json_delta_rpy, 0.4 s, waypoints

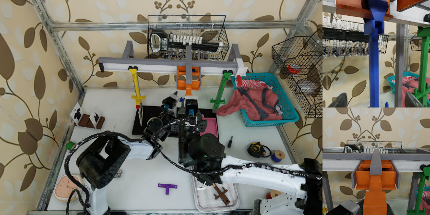R 279 -29 412, 99 -7 14, -7 -100 0, 22. L 403 -29 293, 78 -54 31, -57 -82 -1, 68. Camera -115 49 881, 62 2 -78, 0 -100 -2

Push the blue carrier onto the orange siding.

{"right": {"rotation": {"roll": 0.1, "pitch": 0.0, "yaw": 0.0}, "grip": 0.19}, "left": {"position": {"x": 27.8, "y": -19.3, "z": -5.5}, "rotation": {"roll": 0.1, "pitch": 1.2, "yaw": -0.6}}}
